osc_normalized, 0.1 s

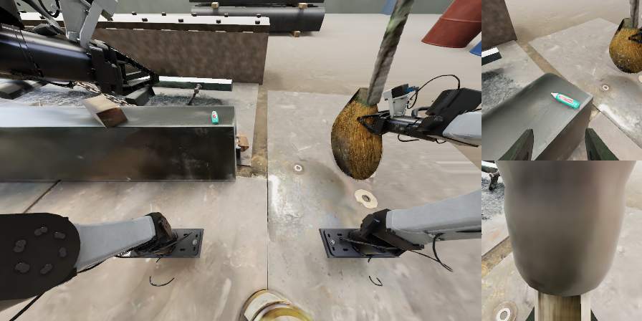R 395 -404 282, 85 36 -38, 41 -91 3, 26. L 278 271 480, 64 -65 -42, -71 -71 2, 49. Camera -47 69 602, 60 0 -80, 0 -100 0

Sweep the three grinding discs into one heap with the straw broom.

[0.008, -0.088, 0.001, 0.001, 0.003, -0.051, 1.00, 0.000, 0.000, 0.000, 0.000, 0.000, 0.000, -0.05]
